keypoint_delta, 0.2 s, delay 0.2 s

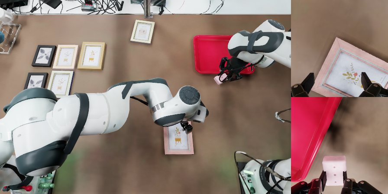R 386 895 460, -25 96 -13, 46 0 -89, 35. L 146 915 225, 5 100 -1, 48 -3 -88, 89. Camera 973, -2 93 37, 100 3 0

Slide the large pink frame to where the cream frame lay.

R500500500516500470484500531 L569501432456502489543497515
